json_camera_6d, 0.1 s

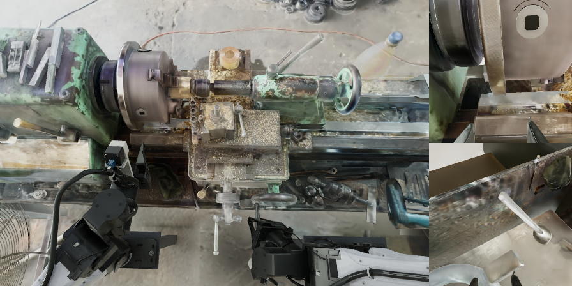R 110 212 725, -39 -24 89, -88 -18 -44, 22. L -193 14 640, 4 -85 53, 100 4 0, 39. Camera 1709, -1 -31 -95
{"right": {"position": [0.110, 0.212, 0.725], "rotation": [-0.267, 0.953, 0.143, -0.879, -0.180, -0.441], "gripper": 0.022}, "left": {"position": [-0.193, 0.014, 0.640], "rotation": [0.019, -0.530, -0.848, 0.999, 0.043, -0.005], "gripper": 0.039}}

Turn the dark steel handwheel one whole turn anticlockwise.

{"right": {"position": [0.109, 0.209, 0.723], "rotation": [-0.280, 0.951, 0.130, -0.874, -0.197, -0.444], "gripper": 0.022}, "left": {"position": [-0.196, 0.014, 0.636], "rotation": [-0.006, -0.521, -0.853, 1.000, 0.018, -0.019], "gripper": 0.040}}
